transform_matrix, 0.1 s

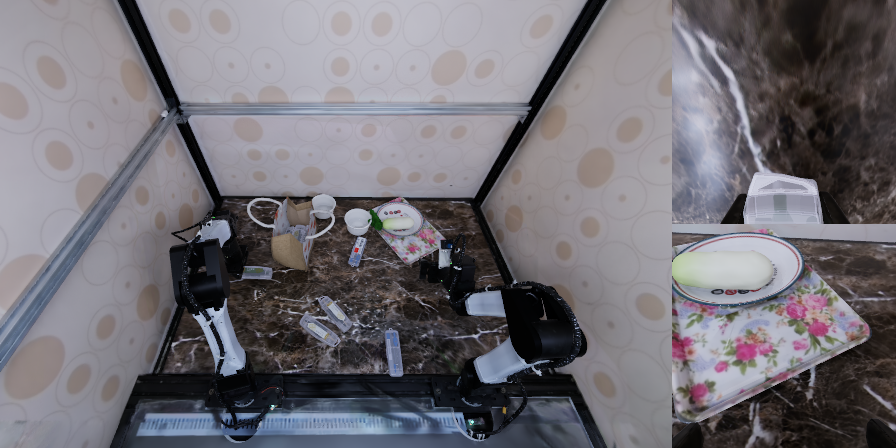R 386 -283 70, 87 5 -50, 6 -100 1, 95. L 362 394 36, -2 2 -100, 100 -6 -2, 37. Camera -132 73 892, 64 -1 -77, -1 -100 1
right matrix: 0.495 0.060 0.867 0.386 0.038 -0.998 0.048 -0.283 0.868 0.009 -0.496 0.070; gripper: 0.095
left matrix: 0.059 0.998 -0.020 0.362 0.998 -0.059 0.016 0.394 0.015 -0.021 -1.000 0.036; gripper: 0.037

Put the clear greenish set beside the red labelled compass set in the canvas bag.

right matrix: 0.494 0.060 0.867 0.386 0.038 -0.998 0.047 -0.283 0.868 0.009 -0.496 0.070
left matrix: 0.276 0.949 0.151 0.373 0.953 -0.291 0.087 0.377 0.127 0.120 -0.985 0.109; gripper: 0.024
